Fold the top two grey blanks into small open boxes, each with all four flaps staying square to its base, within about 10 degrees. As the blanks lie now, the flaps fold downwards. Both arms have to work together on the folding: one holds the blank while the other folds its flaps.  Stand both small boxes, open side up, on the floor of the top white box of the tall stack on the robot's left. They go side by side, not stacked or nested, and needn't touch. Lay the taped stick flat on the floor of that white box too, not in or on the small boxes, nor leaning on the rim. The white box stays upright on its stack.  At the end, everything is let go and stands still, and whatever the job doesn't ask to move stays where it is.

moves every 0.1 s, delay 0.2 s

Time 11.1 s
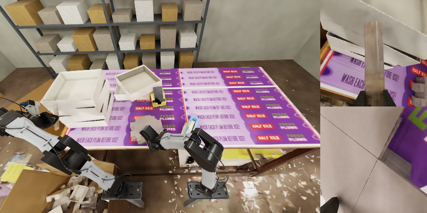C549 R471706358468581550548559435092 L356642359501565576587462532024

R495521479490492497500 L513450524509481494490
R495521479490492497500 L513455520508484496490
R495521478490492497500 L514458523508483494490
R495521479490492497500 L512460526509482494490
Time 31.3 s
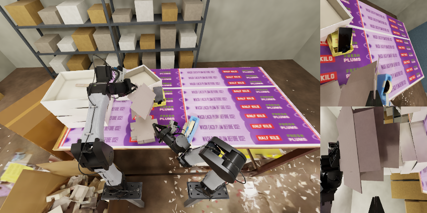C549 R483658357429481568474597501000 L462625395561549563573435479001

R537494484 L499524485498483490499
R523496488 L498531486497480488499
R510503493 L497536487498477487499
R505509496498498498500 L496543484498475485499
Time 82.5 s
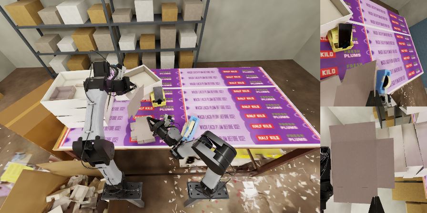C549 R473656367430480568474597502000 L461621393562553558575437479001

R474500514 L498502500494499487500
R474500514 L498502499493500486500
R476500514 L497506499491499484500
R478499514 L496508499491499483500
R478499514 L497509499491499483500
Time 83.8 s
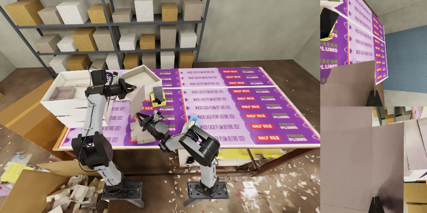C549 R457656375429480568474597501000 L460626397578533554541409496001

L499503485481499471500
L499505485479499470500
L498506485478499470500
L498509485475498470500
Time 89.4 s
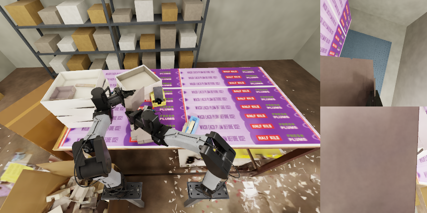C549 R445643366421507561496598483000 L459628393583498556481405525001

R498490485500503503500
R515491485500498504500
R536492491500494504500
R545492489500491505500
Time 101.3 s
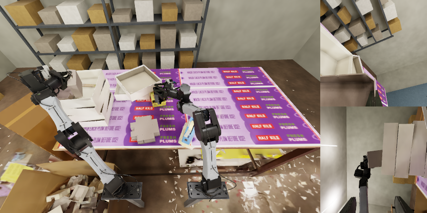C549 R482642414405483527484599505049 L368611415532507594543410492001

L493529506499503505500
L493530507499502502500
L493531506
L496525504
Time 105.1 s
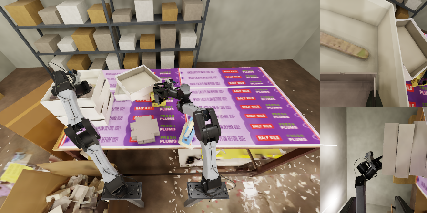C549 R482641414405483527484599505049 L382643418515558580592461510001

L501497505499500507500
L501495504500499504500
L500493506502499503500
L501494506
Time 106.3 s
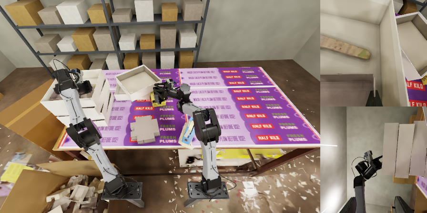C549 R482641414405483527484599505049 L383643419510561579595472510001

hold
hold
hold
hold
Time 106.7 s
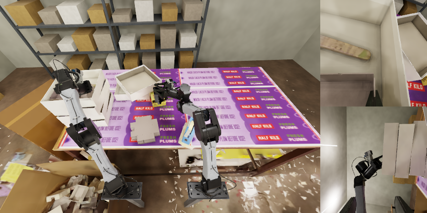C549 R482641414405483527484599505049 L383643419510561579595471511001

L500500500500500500516
L500500500500500500516
L500500500500500500511
hold
L499488492502500501500
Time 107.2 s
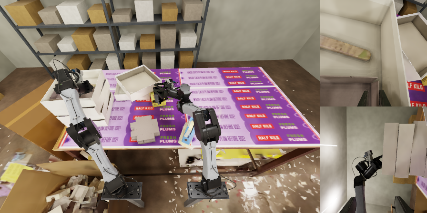C549 R482641414405483527484599505049 L383643419509561579595471511015

L498475484504500501500
L499466469504498505500
L502457454505495508500
L502454443505493512534
L501457441504491514534
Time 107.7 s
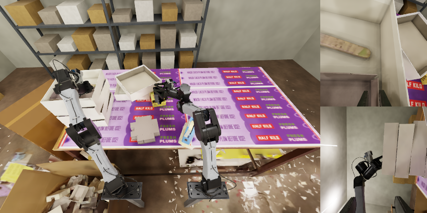C549 R482641414405483527484599505049 L383642416509561578595471512016

L499471447502491513516
L496488462499492509500
L494498468498492507500
L494501470498493507500
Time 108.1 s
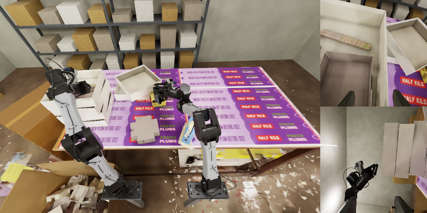C549 R482641414405483527484599505049 L385629402497557582597482517049

L495498468498493507500
L496491469500494507500
L497490473501495507500
L497493476500496506500
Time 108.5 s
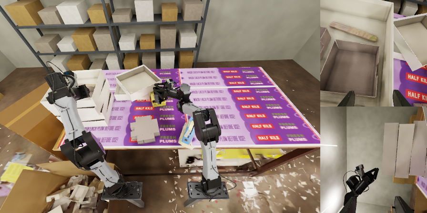C549 R482641414405483527484599505049 L385631396490559580596486523049

L497496478499496505500
L497497478499496504500
L497497478500496504500
L498495478500496505500
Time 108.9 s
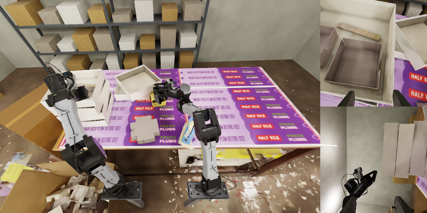C549 R482641414405483527484599505049 L385629392485558580596490525049

L498495482500497504500
L498496485500498503500
L498498487500498503500
L498498487
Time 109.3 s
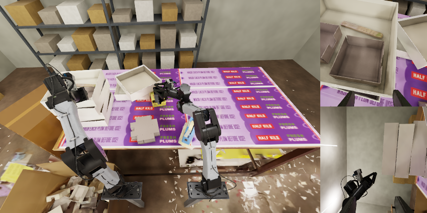C549 R482641414405483527484599505049 L385629389482558580596492527049

L498497487
L498496487
L498495490
L499498494
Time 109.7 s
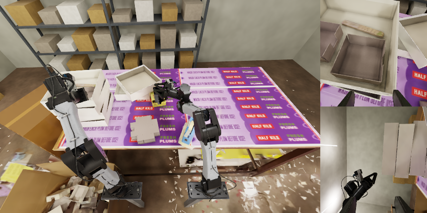C549 R482641414405483527484599505049 L385629388481558579596493528049

L500502498
L499503500
hold
hold
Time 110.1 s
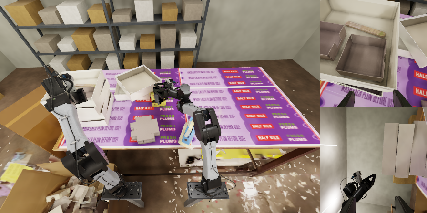C549 R482641414405483527484599505049 L385628386480557579596494529049

hold
hold
hold
hold
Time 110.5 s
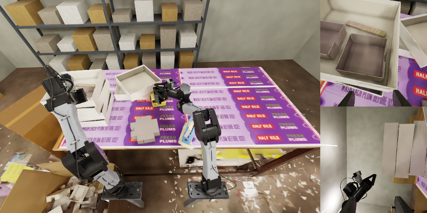C549 R482641414405483527484599505049 L384628386480558579596495529049

hold
hold
hold
hold
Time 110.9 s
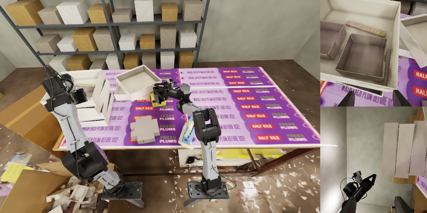C549 R482641414405483527484599505049 L384628386480558579596495529049

hold
hold
hold
hold
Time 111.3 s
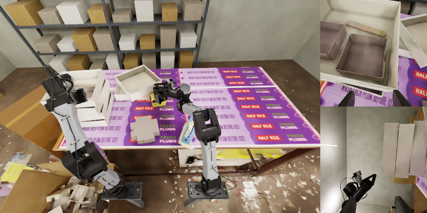C549 R482641414405483527484599505049 L384628386480558579596495529049

done
